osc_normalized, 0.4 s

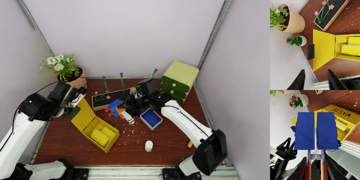R 255 12 275, -1 87 -50, -40 -46 -79, 33. L 243 253 315, 54 19 -82, -47 -74 -48, 42. Camera -113 -69 877, 64 2 -77, 0 -100 -2

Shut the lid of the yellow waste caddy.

[0.177, -0.229, 0.082, -0.148, -0.213, -0.158, 1.00, 0.121, 0.080, -0.022, -0.081, 0.011, 0.063, 0.02]
